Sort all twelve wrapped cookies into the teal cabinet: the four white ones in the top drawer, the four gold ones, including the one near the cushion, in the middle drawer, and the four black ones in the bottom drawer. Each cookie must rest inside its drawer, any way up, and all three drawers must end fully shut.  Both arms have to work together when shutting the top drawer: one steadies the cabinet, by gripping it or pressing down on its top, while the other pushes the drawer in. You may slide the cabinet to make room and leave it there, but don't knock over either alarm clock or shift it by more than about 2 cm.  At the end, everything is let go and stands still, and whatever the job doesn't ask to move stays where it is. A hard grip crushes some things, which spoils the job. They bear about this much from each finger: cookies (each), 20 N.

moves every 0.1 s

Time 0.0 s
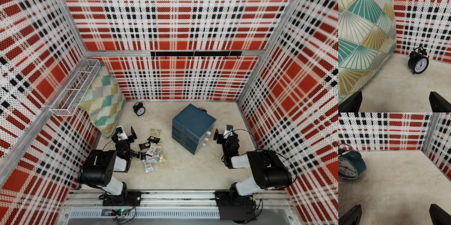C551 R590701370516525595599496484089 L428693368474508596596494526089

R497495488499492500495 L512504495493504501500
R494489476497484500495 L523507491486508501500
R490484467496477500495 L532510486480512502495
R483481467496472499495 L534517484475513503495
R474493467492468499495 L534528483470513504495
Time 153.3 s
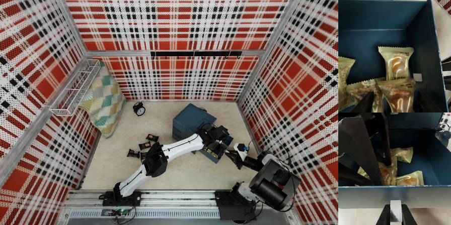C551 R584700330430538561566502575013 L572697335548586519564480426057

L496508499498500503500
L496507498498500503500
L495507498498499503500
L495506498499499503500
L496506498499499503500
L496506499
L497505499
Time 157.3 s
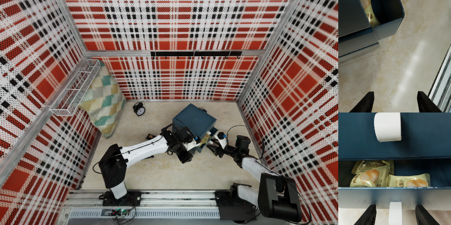C551 R562702346429541558566508575051 L523695323542591504539486409057

R489489523507503498500 L484471525512519484500
R492488523508503498500 L483473524512520485500
R493486523509503498500 L480476524512520486500
R495484523509502498500 L480477524512519487500
R495483522509502498500 L480479525512520487500
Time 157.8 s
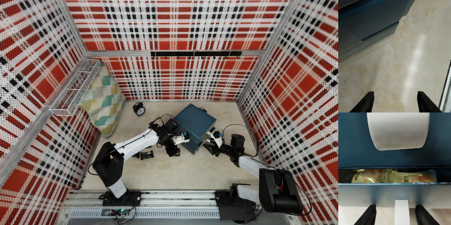C551 R558704348429543556565509575051 L509698332544590498525485404057

R495483521509502498500 L480480526513520487500
R495483520510501499500 L479482526513520488500
R497483519510501499500 L479486527512520489500
R499483518510502499500 L479491528511520491500
R500482517510502499500 L479492531512520491500
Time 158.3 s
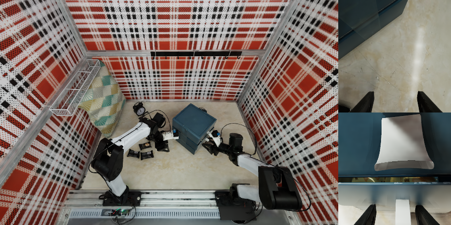C551 R556705349429543556565509575051 L495701340545589491510485402057

R501482517510502499500 L480488535513520490505
R501482517510502499500 L480486537514519490505
R501482517510502499500 L480486537514519490500
R500483515509501499500 L479489537514519491500
R500487511507501499500 L478490536514519492500
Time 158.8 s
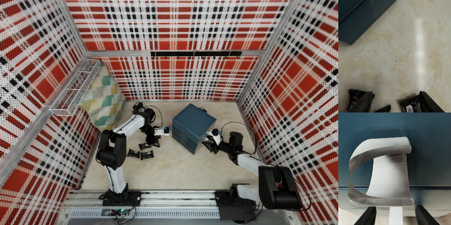C551 R557702352430542558566506575051 L481705350545588485494486401061

R500491507506500500500 L477491537514518492500
R499492505505500500500 L476492537513518492500
R499493504504499500500 L477492536513517493500
R499495502 L481491533512516494500
R499497501 L485490527512514494500
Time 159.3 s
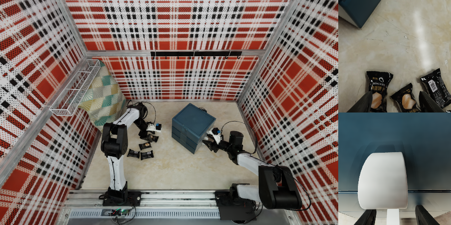C551 R557700354431540561567502574051 L470709361545587480478489403061

R499498499 L492488521511511495500
R499500498 L492488519511509496500
R499500498 L492489520511507496500
R499500498 L492489522511506497500
R499500498 L492490522511506497500
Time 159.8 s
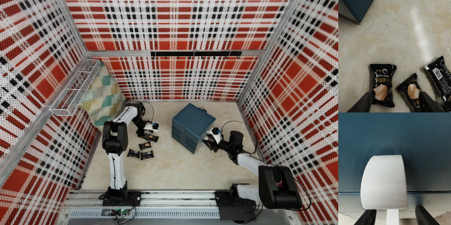C551 R557700354431539561567502574051 L466710364545587478471491405061

R499500498 L494490521510505497500
R499500498 L494490520510505497500
R499500498 L494489520510505497500
R499500498 L494489520510504497500
L496488518510504497500
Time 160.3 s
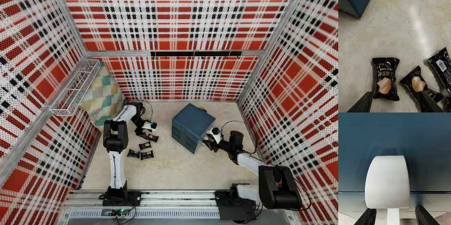C551 R557700354431539561566502575051 L464710366544587477467492406061

L498488516510503498500
L500488515510502498500
L501488515510502497500
L501487515510502497500
L501487515510502497500
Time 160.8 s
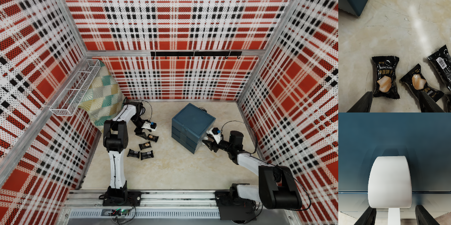C551 R557700354430539560566502575051 L463710367544587477466493406061

L501488515509501497500
L501490512508500498500
L502492509506500498500
L503493505504500498500
L503493503503500498500
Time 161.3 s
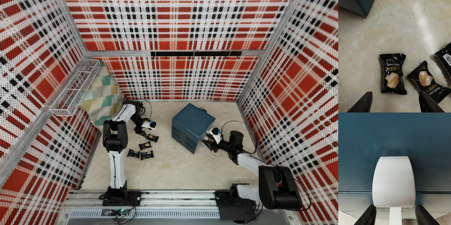C551 R556700354430539560565502576051 L463709370545588482465498406061

R501502501 L502493502
R501502501 L502494501
R501502501 L501496500
R501502501
R501502501
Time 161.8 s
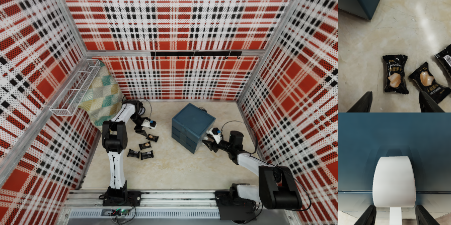C551 R556700354430539560565502576051 L463707370546587484465501406061

R501502501
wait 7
R503503499503501500500 L506514498499499500500
R504505498505501500500 L513528497499498500500
R505507497507500500500 L517538495499497500500
R506516498507501500500 L515539497
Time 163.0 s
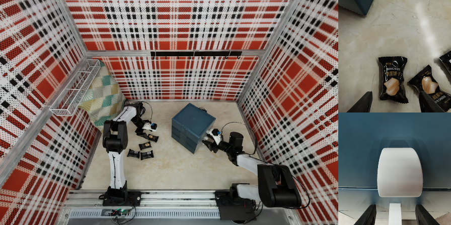C551 R557701354430536562566499575051 L465715368546587483466499406061

R507523499507502500500 L512537502
R503533500503502500490 L508531505
R499535502502502501490 L505529503
R497532500498501500486 L504523500
R495528496495500501492 L503521497497499500500
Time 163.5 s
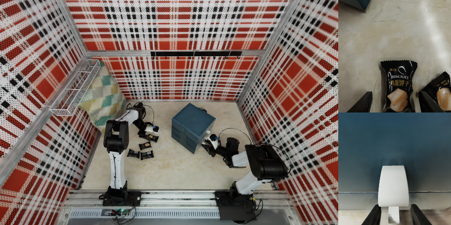C551 R557717353431539562567501574036 L467721370547588488467504406061

R496512496498500501495 L503518496496500501495
R497505497 L503518494495500501495
R499502496 L503517493495500501495
R499503495 L502516494495500501495
R500504494 L502514494496500501495
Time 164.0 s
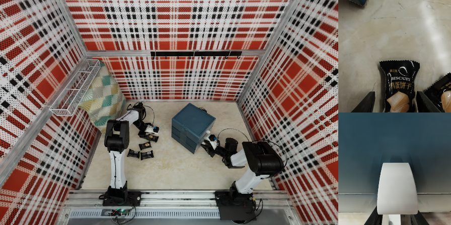C551 R556718354431538562567500574034 L467723370546588486468502405053

R500505494497500500500 L501509495497500500495
R500505494497500500473 L501504497499500500495
R500504496498500500473 L500500500500500500495
R500503497498500500487 L500499500500500500495
R499503497498500500494 L500499500500500500495
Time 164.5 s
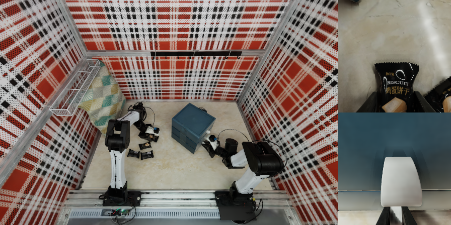C551 R556718353431538562567500574013 L467725369546587485468501405045

R499503497498500500494 L500499500500500500495
R499503497498500500494 L500499500500500500495
R503505488497497500490 L500499500500500500495
R507507479497495500490 L500499500500500500495
R515508468496494501490 L500499500500500500495
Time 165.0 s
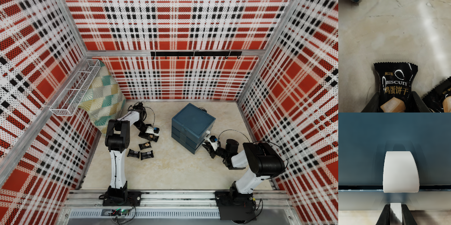C551 R558718352432538562567500574013 L467725369546587485468501405037

R519509459495492501490 L500499500500500500495
R521511453494491502490 L500499500500500500495
R512511460494491502490 L500499500500500500495
R511510458494491503490 L500499500500500500495
R512509455494492503490 L500500500500500500495
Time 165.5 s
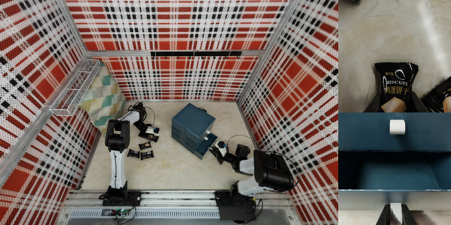C551 R569718342431538562567499574013 L467725369546587485468501405034

R515507449495491504490 L500500500500500500508
R520506456496494503490
R524504464497497503490
R528502472498500502490 L500499500
R518501479
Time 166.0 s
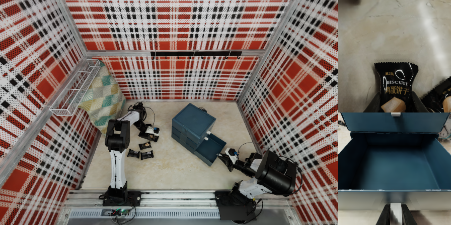C551 R581719332431537562567499575013 L467725369546587485468501405034

R509500487497500501490 L500484500
R503499492497500500490 L500470499
R501500494497500501490 L500463500
R500500495497500501490 L502458500
R500500496497500501490 L504457497
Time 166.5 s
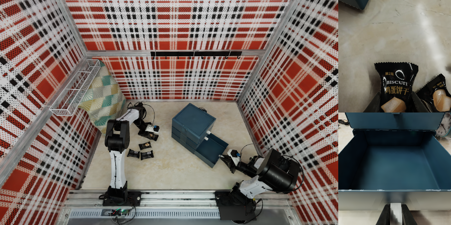C551 R583719330431537562567499574013 L468719369546587483468498405034

R499500496497500501490 L505459495
R498501497497500501490 L505464495
R498501497 L503469497
R499501497 L502473498
R499501498 L502474499
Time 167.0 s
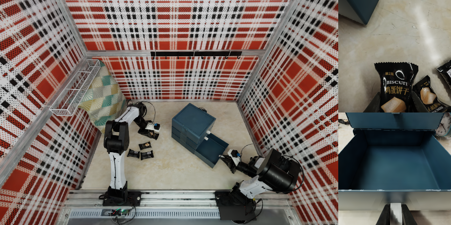C551 R583718330431538562567499574013 L469712367545587482468497405034

R498501498 L502474500503500499500
R498501498 L502475501504500499500
R498501498 L503476501504500499500
R498501498 L503476499504500499500
R498502498 L503478500504500499500
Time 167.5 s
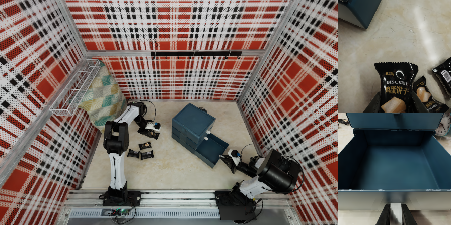C551 R583718330431538562567499574013 L470709366545587481467497406034

R498502498 L502480501504500499500
R498502498 L501482503504499499500
R498502498 L501483503504499499500
R499501498 L501484503504500499500
R499501499 L501484503505500499500
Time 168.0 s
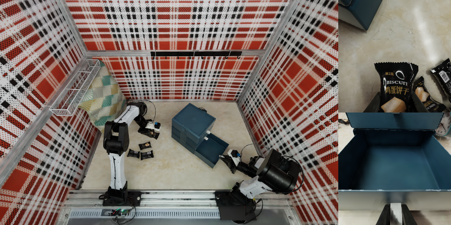C551 R583718330431538562567499574013 L470707366545587482468497405034

R499501499 L501485503504500499500
R499501499 L500490501503500499500
R499501499 L500496501
R499501499
R499501499 L500503499
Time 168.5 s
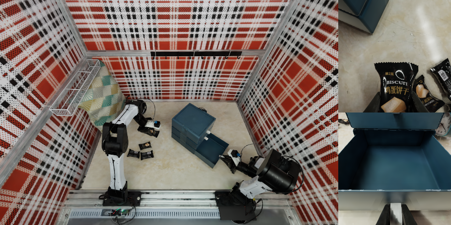C551 R583718330431538562567499574013 L470703366546588485468501405034

R499501499 L500503499
L500503500
L500503500
L500503500
L500503500
L500503500
L500503500
L500503500
L500503500
L500503500
L500503500
L500503500
L500503500
L500503500
L510502489501496500500
L521501478502492500500
L529495471504489499500
L534482478509486498500
L535478485512483498500
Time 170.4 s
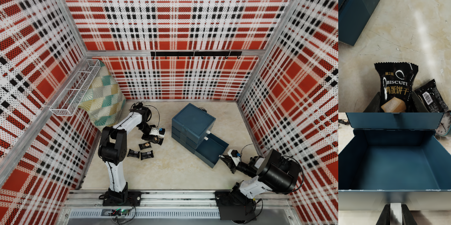C551 R583718330431538562567500574013 L478706353546588486475498403034

L534482487511482497500
L534486486510482498500
L534488487510481498500
L533487489510480499500
L534486492511479499500
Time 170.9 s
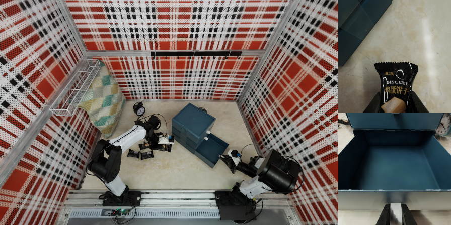C551 R583718330431538562567500574013 L492705339548588497490502401034

L535486494511479498500
L535486495511478498500
L536486496511478498500
L537485498511477497500
L537484500512477497500
